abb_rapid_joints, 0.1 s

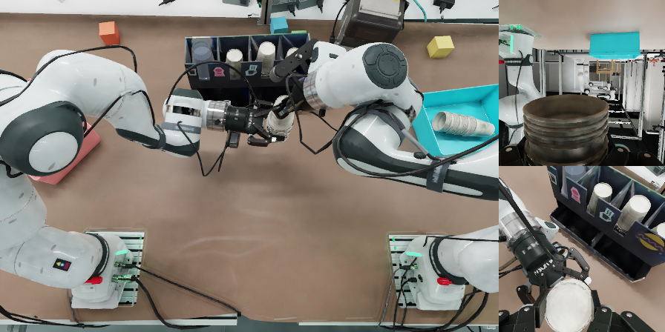R joints 22 -9 32 -126 -4 145 17, 367 -23 358, 34 30 -89, 66 -75 0, 51. L joints -16 25 -22 -126 -112 110 -25, 360 -39 240, -16 -99 0, 99 -16 0, 74. Camera -34 79 1033, 32 -2 -95, 0 -100 2
T_ROB_R: MoveAbsJ [22.1,-8.7,32.4,-125.5,-4.4,144.8,16.7], vmax, fine, tool0;
T_ROB_R: g_MoveTo 50.6;
T_ROB_L: MoveAbsJ [-16.2,25.2,-21.9,-126.3,-111.8,109.7,-24.5], vmax, fine, tool0;
T_ROB_L: g_MoveTo 73.8;

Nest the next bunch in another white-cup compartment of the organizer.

T_ROB_R: MoveAbsJ [22.6,-11.6,31.3,-119.1,-1.4,136.7,14.1], vmax, fine, tool0;
T_ROB_R: g_MoveTo 11.2;
T_ROB_L: MoveAbsJ [-16.3,25.2,-21.8,-126.3,-111.8,109.9,-24.7], vmax, fine, tool0;
T_ROB_L: g_MoveTo 33.4;
